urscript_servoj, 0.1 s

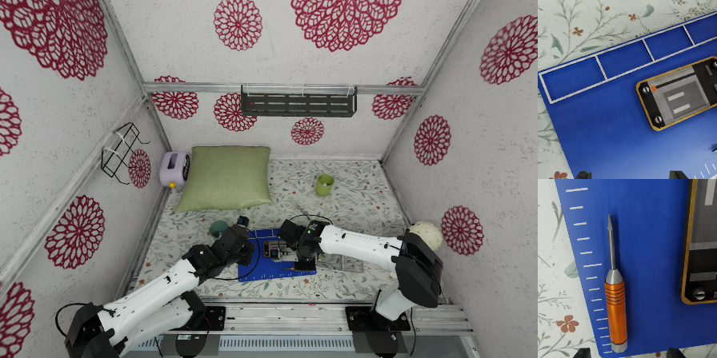R joints 57 95 64 -56 2 -33, 168 -59 66, 8 2 -100, 100 -1 8, 43. L joints -45 53 36 -35 -7 -26, 198 136 123, 53 -34 -77, -34 -93 17, 46. Camera -132 71 868, 66 -1 -75, 0 -100 2
servoj([0.9919, 1.6523, 1.1224, -0.9797, 0.0329, -0.5673]) # right
rq_move(138) # right
servoj([-0.7812, 0.9258, 0.6274, -0.6167, -0.1308, -0.4560]) # left
rq_move(130) # left

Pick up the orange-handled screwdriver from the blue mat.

servoj([1.0149, 1.7844, 1.1633, -0.9706, 0.0301, -0.5637]) # right
rq_move(139) # right
rq_move(132) # left
